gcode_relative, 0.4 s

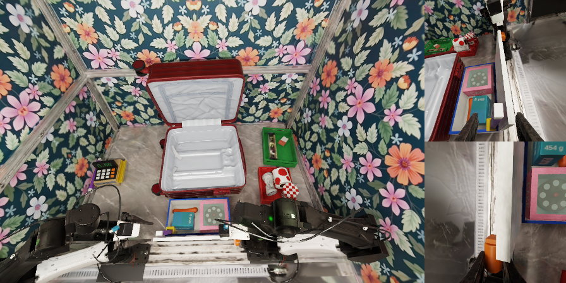R 1 -164 197, -10 37 -93, 99 1 -10, 21. L 20 141 266, 7 -89 -45, -98 3 -19, 42. Camera -135 -72 897, 64 0 -77, -2 -100 -2

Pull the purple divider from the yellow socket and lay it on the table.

T1 G91 G1 X-10.3 Y-0.6 Z-5.0 A-0.1 B1.3 C-0.2 S10.2
T2 G91 G1 X0.3 Y0.2 Z-0.4 A0.3 B0.0 C0.3 S42.0
